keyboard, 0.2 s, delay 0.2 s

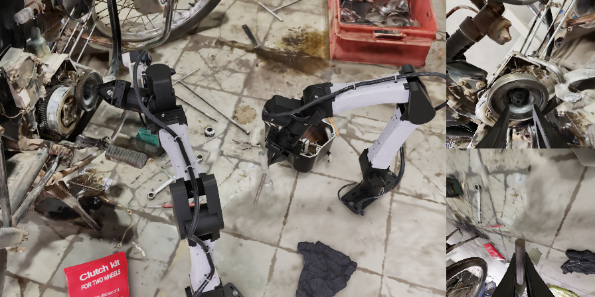R 128 1095 883, -41 91 -3, 87 38 -30, 10. L -304 863 919, -93 6 35, 27 77 58, 33. Camera 1261, 0 76 65, 100 0 0

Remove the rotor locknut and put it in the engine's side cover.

R> d1 f26 k1 q1 l5 x10 L> a6 f1 w3 x1
